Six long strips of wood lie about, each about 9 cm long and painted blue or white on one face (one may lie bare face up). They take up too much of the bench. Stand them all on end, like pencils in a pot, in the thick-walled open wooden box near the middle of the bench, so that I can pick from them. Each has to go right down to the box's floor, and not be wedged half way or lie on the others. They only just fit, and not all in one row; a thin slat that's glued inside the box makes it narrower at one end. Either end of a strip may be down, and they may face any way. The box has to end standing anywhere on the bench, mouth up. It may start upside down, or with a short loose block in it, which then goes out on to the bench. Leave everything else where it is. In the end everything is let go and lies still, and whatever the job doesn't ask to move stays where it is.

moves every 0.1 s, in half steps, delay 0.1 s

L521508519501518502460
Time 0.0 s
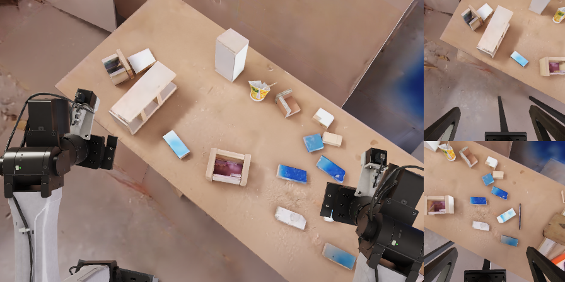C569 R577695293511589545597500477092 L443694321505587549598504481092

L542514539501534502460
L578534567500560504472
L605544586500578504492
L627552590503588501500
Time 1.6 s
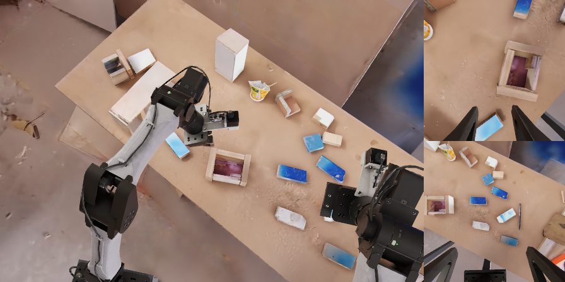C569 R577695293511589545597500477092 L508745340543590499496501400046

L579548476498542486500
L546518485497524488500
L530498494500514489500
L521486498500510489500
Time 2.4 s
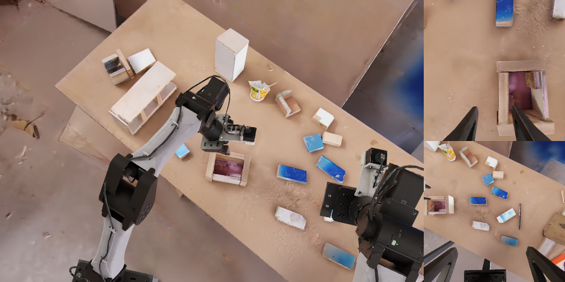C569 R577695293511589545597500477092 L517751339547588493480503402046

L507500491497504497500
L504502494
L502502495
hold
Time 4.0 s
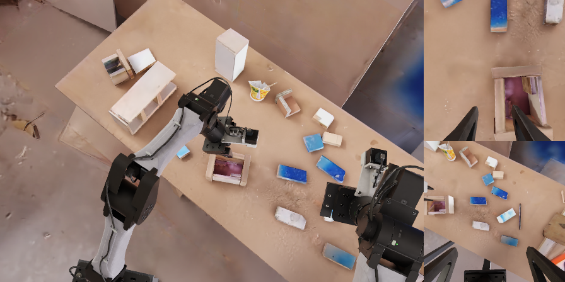C569 R577695293511589545597500477092 L518755334546588487476498403046

L504520498507498497500
L504516509511496495500
L504516514511496495500
L504520514511496495500
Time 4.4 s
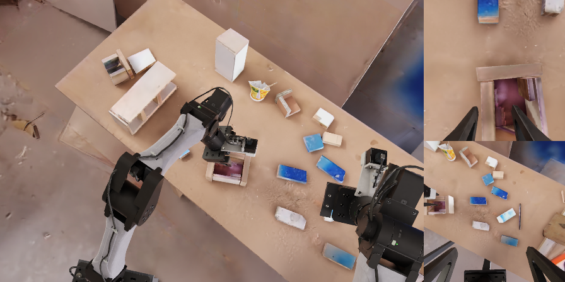C569 R577695293511589545597500477092 L518761332546588486476498403046

L504510514509496496500
L503504512507496497500
L503498512507496497500
L501498508506496498500
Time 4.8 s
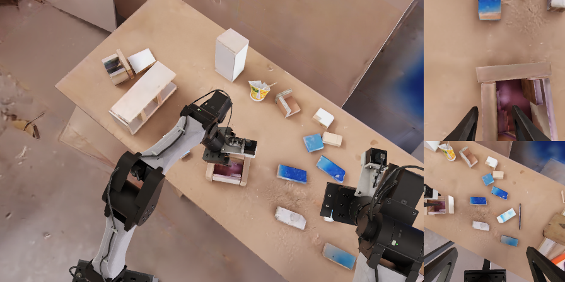C569 R577695293511589545597500477092 L518762333547587488475499403046

L499498507506496498500
L498498505504496498500
L498496505
L501490508
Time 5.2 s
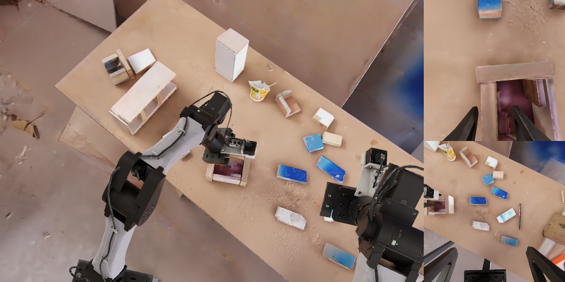C569 R577695293511589545597500477092 L518764333547587488476499403046

L500488506
L498488505
L497490503
L497490503
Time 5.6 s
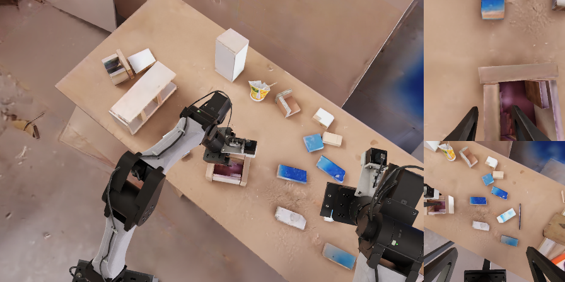C569 R577695293511589545597500477092 L519763333548587489477500403046

L499494503
hold
hold
hold
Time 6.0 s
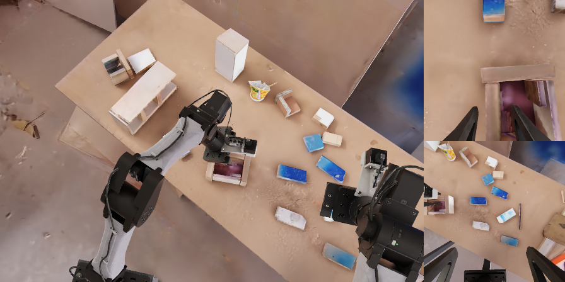C569 R577695293511589545597500477092 L519762334548587490477501403046

L497502499501500502461
L499502498501500502461
L499502498500500500482
L498500501500500500491
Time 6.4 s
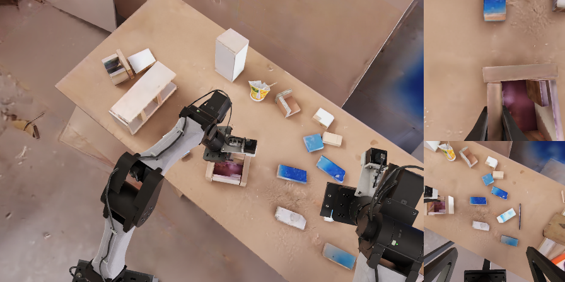C569 R577695293511589545597500477092 L519762334548587490477502403017

L499500498500500500491
L499500498500500500491
L494478492496500502490
L490454487493500505490
L498428494496500502490
L507404506503500497490
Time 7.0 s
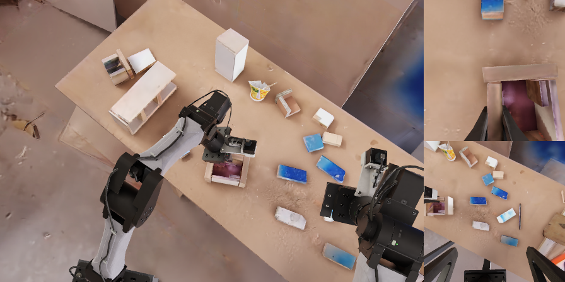C569 R577695293511589545597500477092 L518759333546588489477500403017

L511416511506500493490
L506442504
L501470497
L501484497
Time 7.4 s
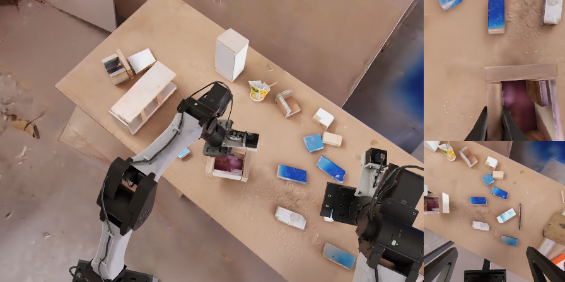C569 R577695293511589545597500477092 L518752334548588492478503403017

L504484498
L504484500
L505484502
L505488502
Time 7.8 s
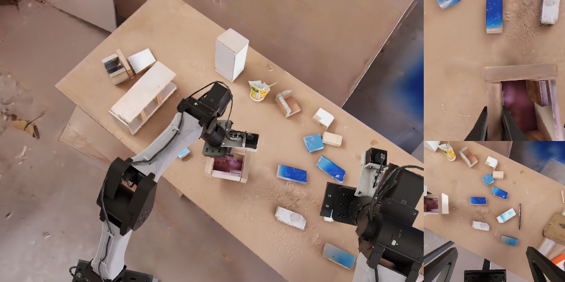C569 R577695293511589545597500477092 L518751334547588491478502403017

L504494500
L504498498
L504498498
L504498498
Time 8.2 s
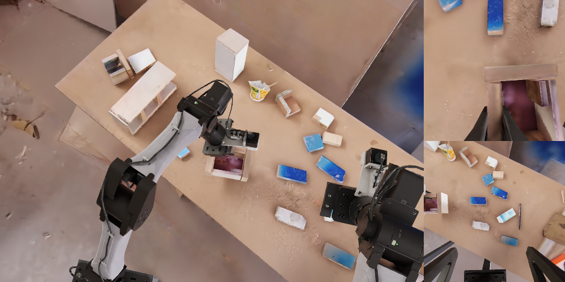C569 R577695293511589545597500477092 L519750334547588491478503403017

hold
hold
hold
R511512521501524517464 L482488518495484504490
R520526544501550532464 L460476539493466509490
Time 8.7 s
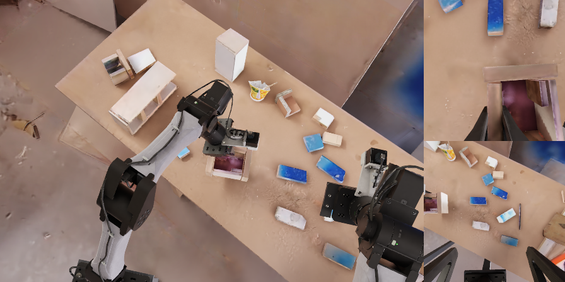C569 R577695294511589544597501476075 L519749334548587491478502402017

R535552574499584555482 L427452570493438514490
R546564595500608567500 L394442594492416518490
R553574601499622570500 L383444619497400519490
R555580601498628568500 L385446630504394514490
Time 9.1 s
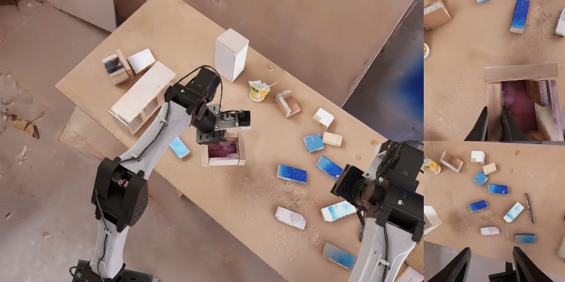C569 R584709305503594533574520436057 L509741347546589504511498401017

R552588593495630565500 L411480646506390510490
R550596588489630563500 L433512660509390505490
R548606578486632560500 L458554674511392500490
R545614572481632558500 L473602685511394495490
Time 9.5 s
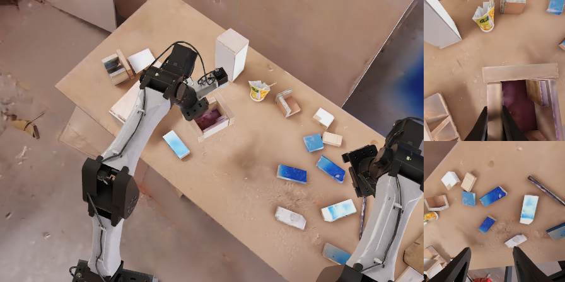C569 R593728318493597524516524404057 L500734366538588528558501419017

R540622559477632555500 L477620653506414498490
R539624553474632552500 L477608622508432499490
R527608534476604541500 L481576579510460502490
R517590519478574531500 L486554554512478504490
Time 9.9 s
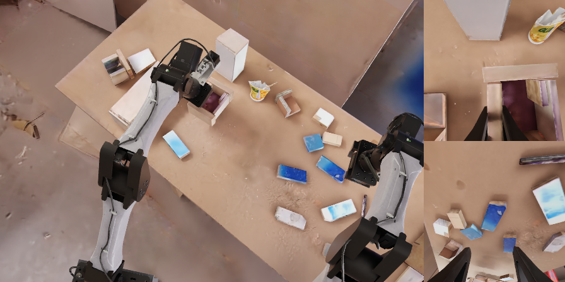C569 R599751325483597516454507411057 L499750380528589535581497441017

R506546508486544519500 L487552542512488504490
R500514506494526511500 L484568535509490507490
R500496504499516507500 L482576529506492508490
R498494501499510507500 L482572529508492508490
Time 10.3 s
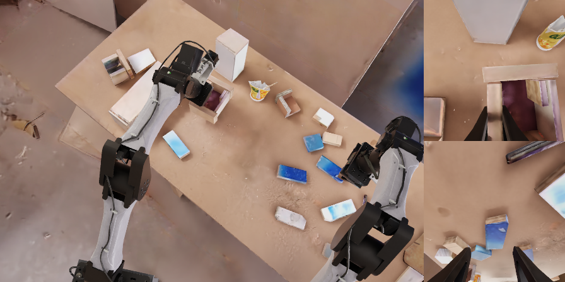C569 R600757326481597514440500420057 L500753382529588537582497443017

R497494499499508507500 L485568530508492508490
R497494497499506507500 L483570527506492508490
R496498495496506506500 L484566528508492508490
R494502492496504506500 L483570527506492508490
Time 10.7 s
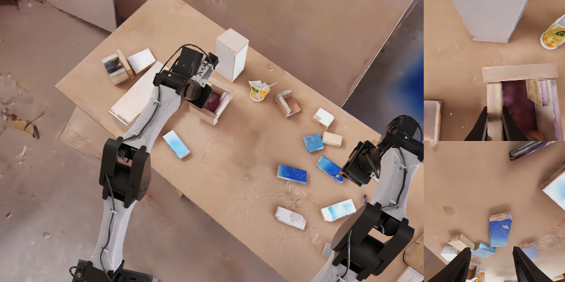C569 R601756327481597517438501421057 L500756383529588538582498443017

R492504490493502505500 L481566523504492509490
R493506488493500505500 L481558523504492509490
R494506492495500504500 L481556523504492509537
R498502494 L481558521504492509537
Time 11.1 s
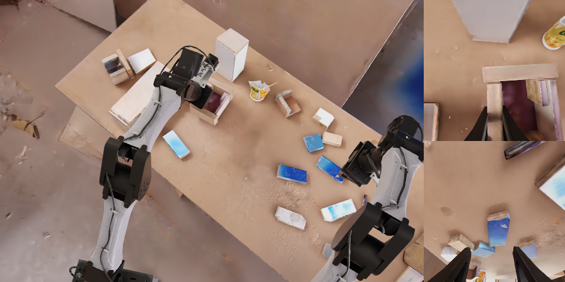C569 R600756326479597515437498422057 L500757383530587539582498443028

L479558522504492509524
L480554515501492508500
L483540511500494506500
L489516509502496504500
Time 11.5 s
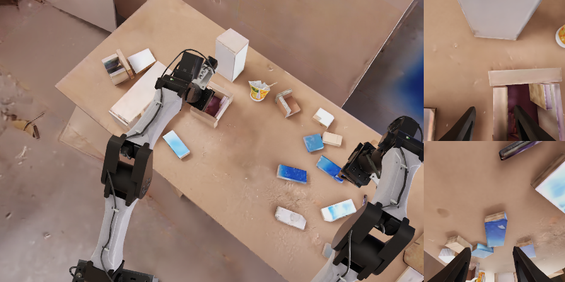C569 R600756325478597514437497422057 L499764384526588539583500445052

L495482509
L500464504
L503450501
L503438501
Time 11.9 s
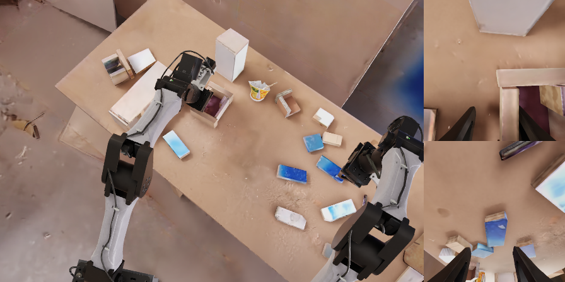C569 R600756325478597514437497422057 L498764386525588541584502446052

L503426497
L501420491
L499438487
L498458486
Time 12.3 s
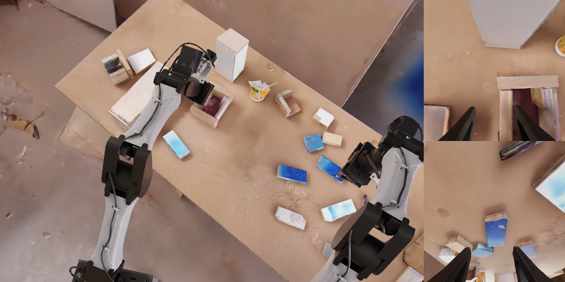C569 R600756325478597514437497422057 L499754388526586543584502446052

L495478483493500503500
L496482484494500502500
L500480489
L500482489
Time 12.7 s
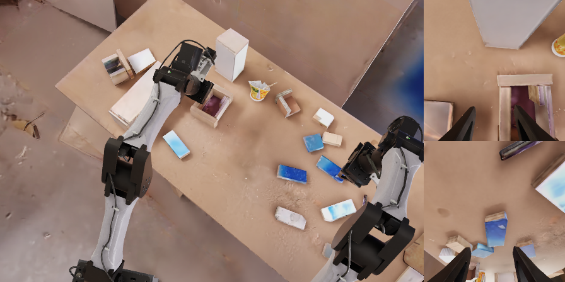C569 R600756325478597514437497422057 L498754387524588542584502446052

L501480493
L502482495
L504484498
L504488498
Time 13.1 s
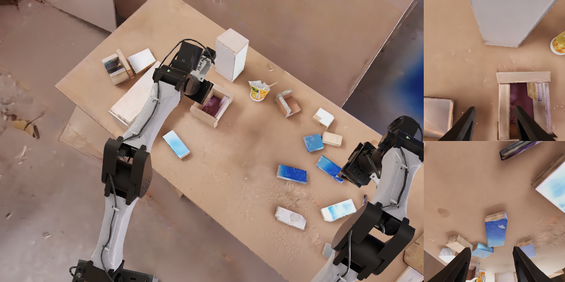C569 R600756325478597514437497422057 L498753386524588540584502446052

L504488498
L504490500
L503492501
L503492501
L503492501
L503492501
L503492501
L501492502
L501492502
L501492502
L501492502
L501492502
R506522500503498497500 L484472492502496499500
R514542498507498495500 L466450482504492498500
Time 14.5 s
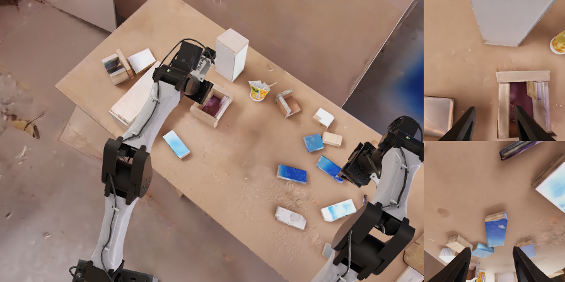C569 R600756325479597514437498422057 L498753386524588540584502446052

R507542491503498497500 L439418454504484498500
R496530484498500501500 L415400436504478498500
R496522495 L399400419506474498500
R495530498 L395410410506472498500
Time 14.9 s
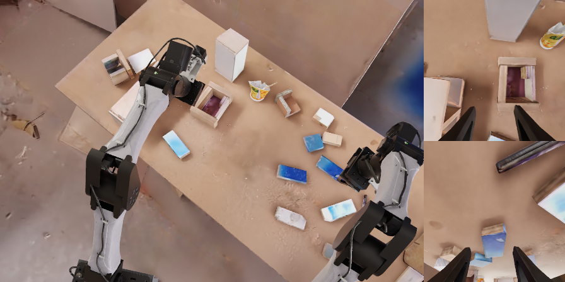C569 R601761324478597514437497422057 L488735375522587545588502453052

R495542498 L393440395504474498500
R495548498 L396460392504474498500
R498538501 L386482389500476500500
R498528501 L381488392498476501500
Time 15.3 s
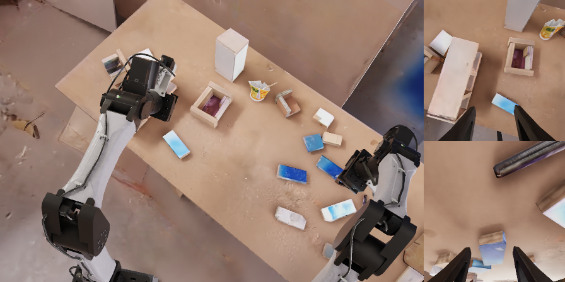C569 R600766323478597514437497422057 L471723356517585549593502464052

R498520501 L372494397498478501500
R495516498 L371502398497480499500
R494516496 L376518389496482500500
R493516494 L388530382496484500500
